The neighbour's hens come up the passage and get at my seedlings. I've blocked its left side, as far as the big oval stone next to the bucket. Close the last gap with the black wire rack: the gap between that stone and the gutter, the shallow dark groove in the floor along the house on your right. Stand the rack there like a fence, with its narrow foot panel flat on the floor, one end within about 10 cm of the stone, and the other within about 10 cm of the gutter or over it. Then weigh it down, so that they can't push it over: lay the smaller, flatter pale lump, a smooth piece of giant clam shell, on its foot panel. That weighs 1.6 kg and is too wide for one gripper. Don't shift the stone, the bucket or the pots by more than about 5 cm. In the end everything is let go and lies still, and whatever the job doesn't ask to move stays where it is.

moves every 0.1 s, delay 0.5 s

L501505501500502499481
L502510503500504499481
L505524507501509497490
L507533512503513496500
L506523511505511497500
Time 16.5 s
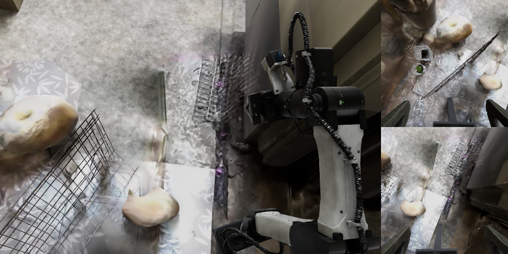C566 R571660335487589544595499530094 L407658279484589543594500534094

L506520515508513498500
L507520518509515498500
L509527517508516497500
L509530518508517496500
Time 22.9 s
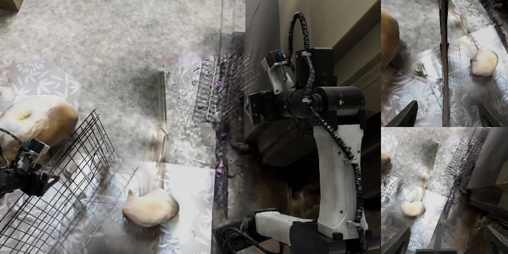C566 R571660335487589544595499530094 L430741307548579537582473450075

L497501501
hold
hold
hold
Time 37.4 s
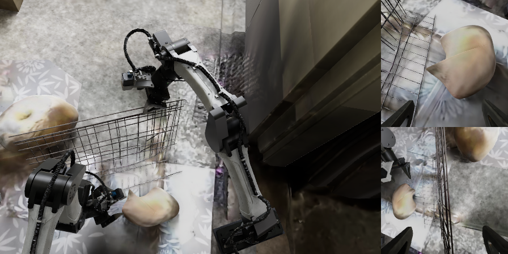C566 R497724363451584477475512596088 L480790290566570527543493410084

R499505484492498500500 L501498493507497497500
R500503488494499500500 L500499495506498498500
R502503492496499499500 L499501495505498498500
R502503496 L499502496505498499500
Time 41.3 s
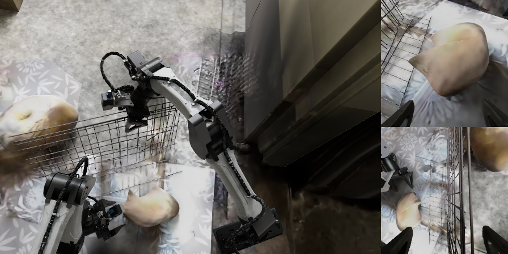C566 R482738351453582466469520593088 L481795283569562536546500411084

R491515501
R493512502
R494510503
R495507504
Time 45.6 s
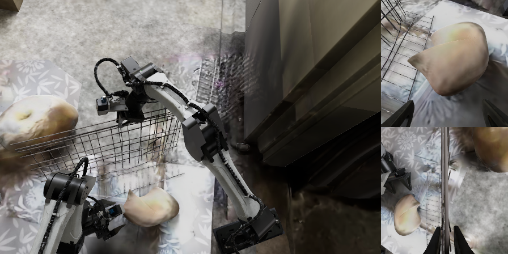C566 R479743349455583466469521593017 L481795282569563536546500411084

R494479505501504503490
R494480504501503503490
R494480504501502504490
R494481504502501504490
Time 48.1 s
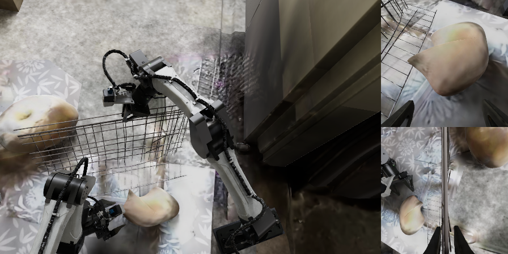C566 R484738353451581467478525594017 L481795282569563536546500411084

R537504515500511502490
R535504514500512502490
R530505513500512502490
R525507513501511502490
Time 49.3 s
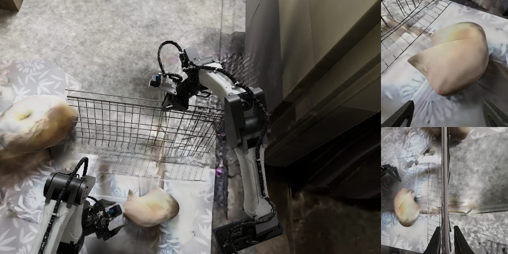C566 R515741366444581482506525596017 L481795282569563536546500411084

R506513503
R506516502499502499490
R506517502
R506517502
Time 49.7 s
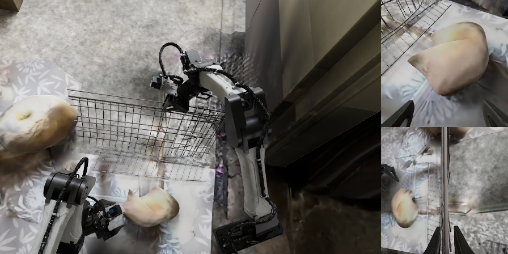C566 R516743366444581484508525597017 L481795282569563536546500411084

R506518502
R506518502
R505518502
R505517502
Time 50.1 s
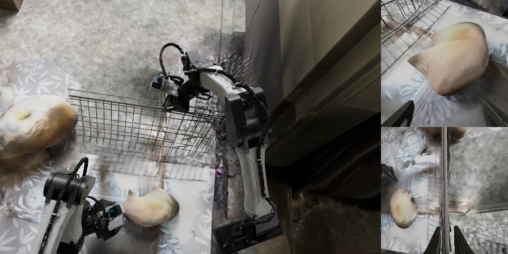C566 R516743366444581484508524597017 L481795282569563536546500411084

R505517503
R505516503
R505516503
R505516503
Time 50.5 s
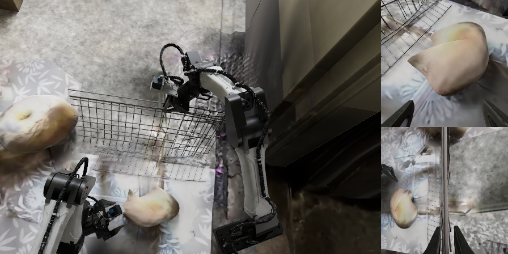C566 R516744366444581484508525597017 L481795282569563536546500411084

R505516502
R504515501
R502515499
R501514498
R501514498
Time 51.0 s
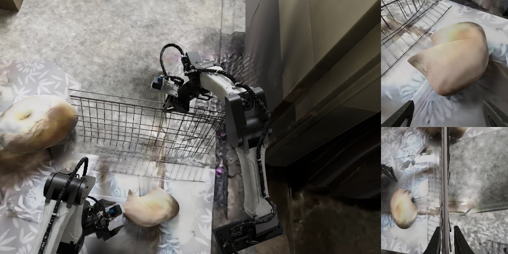C566 R516744366443581485509525596017 L481795282569563536546500411084

R501513497499498498490
R502512497500498497490
R504511497500498495490
R504511497500498495490
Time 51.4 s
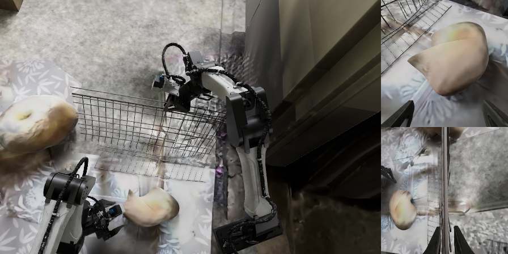C566 R517744367442580486511525596017 L481795282569563536546500411084

R504511497500498495490
R502505499500499498540
R500499500500500500540
R504495501500500500540
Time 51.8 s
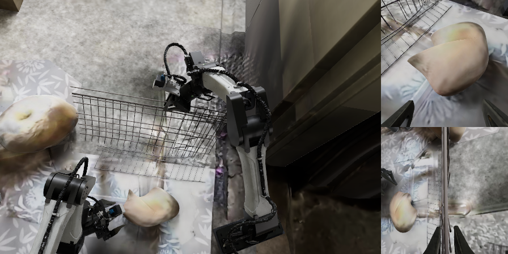C566 R517745368440579485511526596017 L481795282569563536546500411084

R508488503501501499521
R519478503502501498515
R528468502502501497505
R539457502502501496500
R545446502502501496500
R541441498503501496500
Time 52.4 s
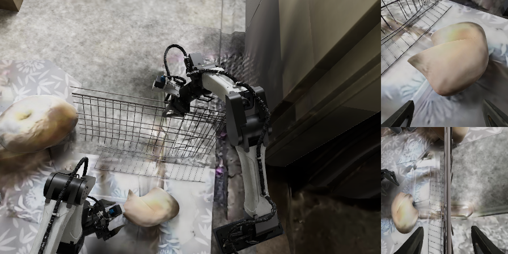C566 R516745367438577484509528596065 L481795282569563536546500411084

R535441494504500497500
R524449482504499497500
R518458470502499496500
R512469457501499496500
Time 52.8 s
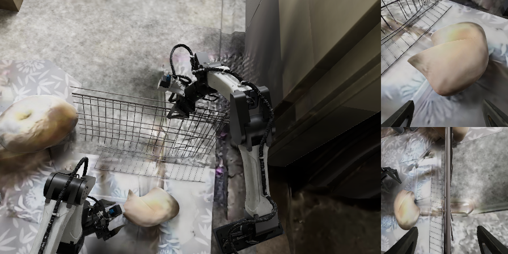C566 R522743367438576482509530595075 L481795282569563536546500411084

R508474455502499496500
R505477465504499497500
R500478471508498498500
R497480471509498499500
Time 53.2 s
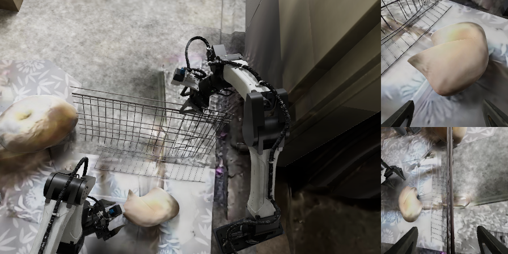C566 R530732366437576484509527596075 L481795282569563536546500411084

R498482468508498499500
R498490470509495499500
R498500473511493500500
R500501481510494499500
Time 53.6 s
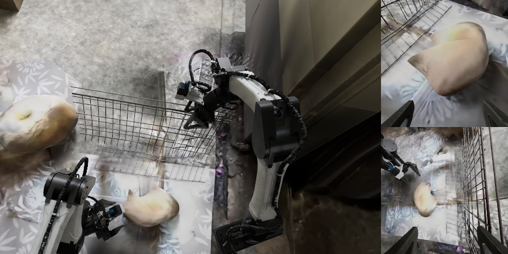C566 R533728350438576479509533594075 L481795282569563536546500411084

R501511489511492500500
R502517498513490501500
R503523499513489501500
R505533496511488501500
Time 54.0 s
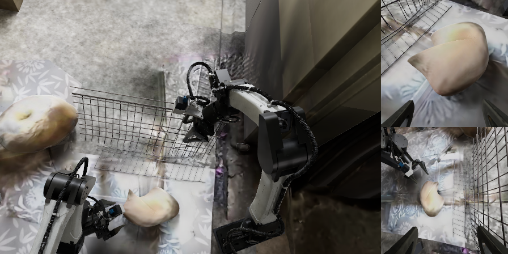C566 R531728338438575478504531595075 L481795282569563536546500411084

R506541494509487500500
R508544492509487500500
R507531496508490500500
R507529495509490500500
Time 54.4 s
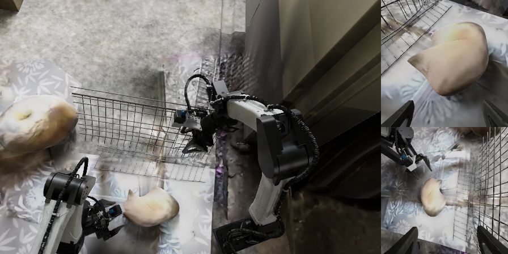C566 R531733332438575476496527596075 L481795282569563536546500411084

R508531494509490501500
R510538488508489501500
R510531489506491499500
R510529489507491500500
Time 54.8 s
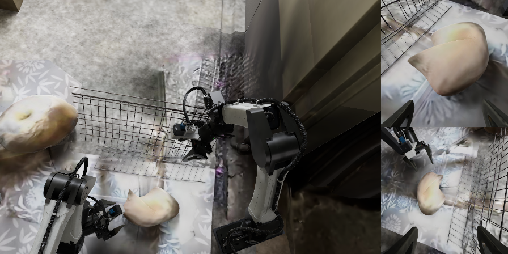C566 R532746328439574472484523596075 L481795282569563536546500411084

R510530490508491500500
R512537485507490500500
R512529487506492499500
R512528487506492500500
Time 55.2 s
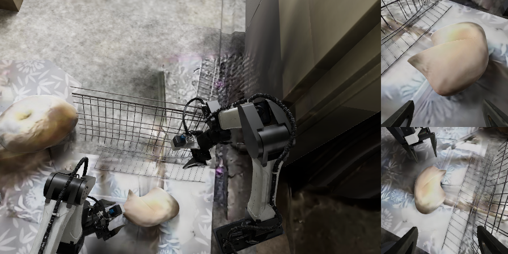C566 R533757324439573469473518595075 L481795282569563536546500411084

R512528487508492501500
R514535481507491501500
R513527484505493499500
R512526486506493500500
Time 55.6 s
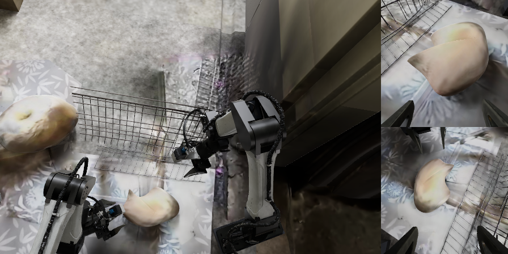C566 R535767319440572466464514592075 L481795282569563536546500411084

R512527487507492501500
R514531482506492500500
R513526483504494499500
R511521489504495499500
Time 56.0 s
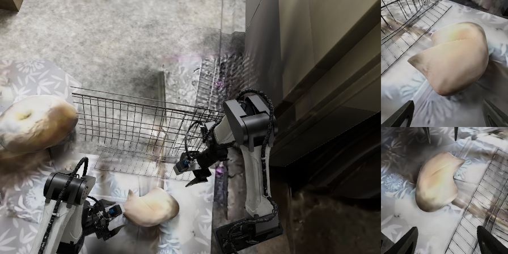C566 R537776312441571463456510589075 L481795282569563536546500411084

R510518494505496499500
R509518494504497498500
R509516495503497498500
R508513498503498498500
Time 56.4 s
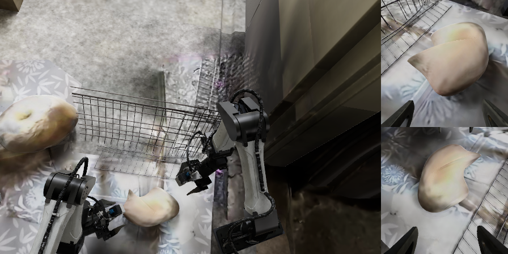C566 R538786307441570461449505586075 L481795282569563536546500411084

R508510499502498497500
R507510502502499497500
R506510503502499497500
R507510503501499496500
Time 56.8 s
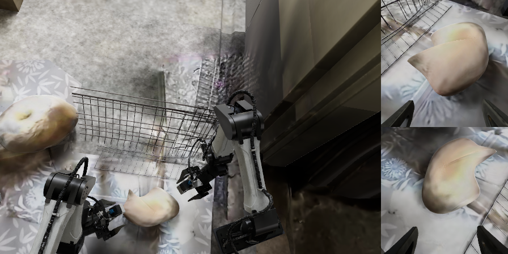C566 R540792302441570460446502584075 L481795282569563536546500411084

R507509502501500496500
R507506502501500496500
R507504502500500496500
R506502503500500496500
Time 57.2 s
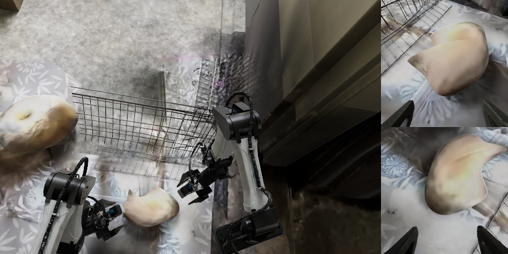C566 R540795300441570460444500583075 L481795282569563536546500411084

R507501502500500496500
R507501502500501496500
R507501502500501496500
R506501502500500496500
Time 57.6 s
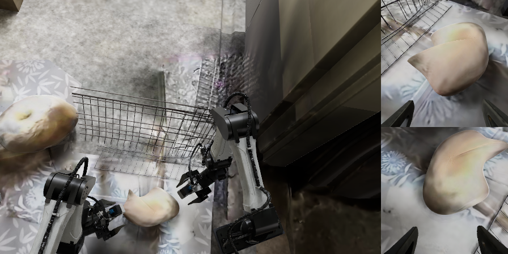C566 R540797300441570460443499582075 L481795282569563536546500411084

R505501502500500496500
R504501501500499496500
R504500500500500496500
R503499501
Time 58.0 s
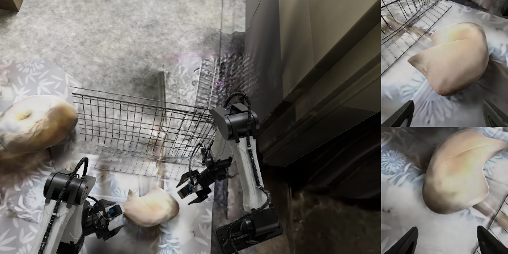C566 R541797301440570460444499583075 L481795282569563536546500411084

R501499501
R500498502
R499497502
R499497502
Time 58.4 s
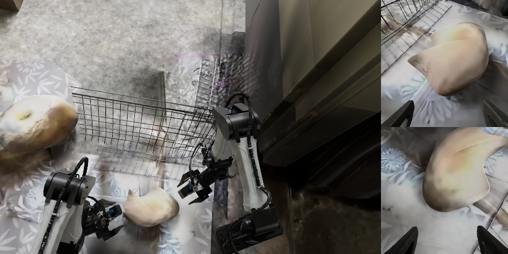C566 R541798301442571461444499583075 L481795282569563536546500411084

R499497501
R499497501
R499498500
R500498498
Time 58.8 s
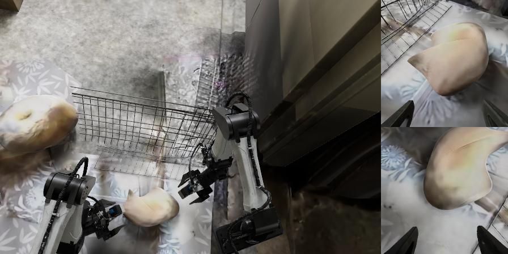C566 R542799301443572461443500582075 L481795282569563536546500411084

R500499497
R500499497
R500499497
hold
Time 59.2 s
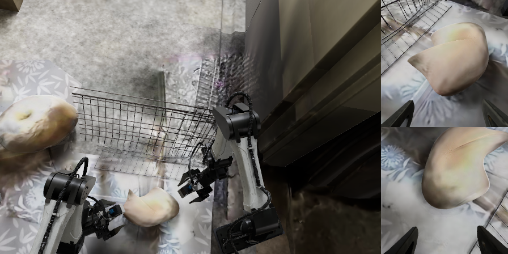C566 R542798302443573461444500583075 L481795282569563536546500411084

hold
hold
hold
hold
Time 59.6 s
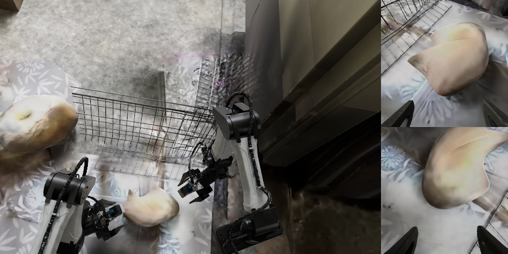C566 R542798302443573461444500583075 L481795282569563536546500411084

R498505500499500501500 L501505500
R497511500 L502511499
R495525499498501503500 L505523498500499500500
R494538495497501504500 L506536494500498500500
R493545488495502505500 L507541492
R492543484495502506500 L506538495500496501500
R490534487496501507500 L506528504501496501500
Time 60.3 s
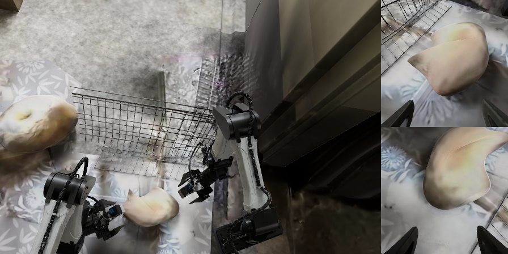C566 R542798301443572461444501583075 L481796283569562536546500411084

R488528491498501508500 L506521508502496500500
R486520491498501508500 L508514510502496500500
R484514488497501508500 L509511508501496501500
R483510485496501509500 L511508507500497501500
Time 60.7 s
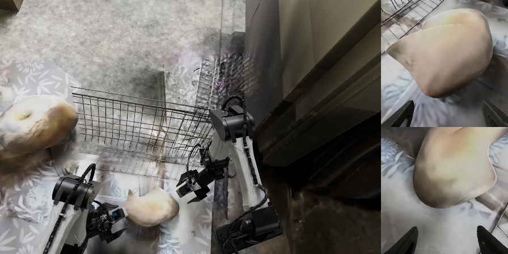C566 R541807302442571460445502583075 L484806280570563534545499411084

R482508483496501509500 L511506508500496501500
R482507484497501509500 L511505509500496501500
R482507486497501509500 L511504509499496501500
R485506489498501509500 L511499512501498499500
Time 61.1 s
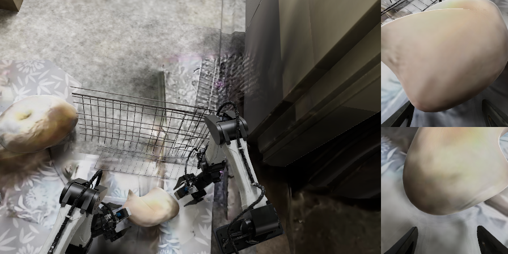C566 R539814301439567458445502584075 L487812282570562536546500411084

R487504491498502510500 L513495513502500497500
R488502491499501510500 L513493512503501497500
R487501492499501510500 L515490513504501496500
R487501493499501511500 L516488515505502495500
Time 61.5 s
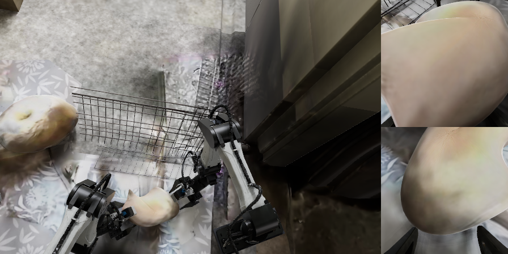C566 R534815297436563455444503583075 L491813284569562537546501411084

R486500494499501512500 L518486516506503495500
R486499493499500512500 L519484518507503494500
R486499493499500512500 L520483518507503494500
R486498493499500512500 L521481519508504493500
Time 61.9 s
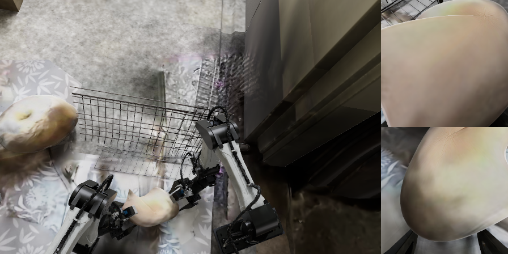C566 R534815296436562455445504583075 L491813284568563537547500412084

R485498493499500513500 L522480521509504493500
R485498493499500513500 L523480520509504493500
R485498493499500513500 L522480520509504493500
R485498493499500513500 L522480520509504493500
R485498493499500513500 L522480520509504493500
R485498493499500513500 L522480520509504493500
R485498493499500513500 L522480520509504493500
R485498493499500513500 L522480520509504493500
R485498493499500513500 L522480520509504493500
R489499495499500511500 L518483517507503494500
R492500496500501510500 L514486515506503495500
R498502499500501508500 L507493509504501497500
R503504501501501505500 L500499503501500499500
R502506500502500504500 L498501502501499500500
R502508498502501503500 L497503502500499500500
R496508493 L502503504
R491508491 L506503505
